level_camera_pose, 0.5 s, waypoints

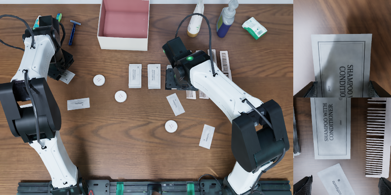R 125 810 331, 3 98 21, 100 -3 -4, 61. L -308 828 380, -16 99 1, 49 7 87, 46. Camera 891, 1 95 32, 100 -1 0
R531702333503598521600497496061 L423707345484599501549507587046

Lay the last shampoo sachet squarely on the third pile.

R559702321500598517600500501062 L456702347490599513586501552041
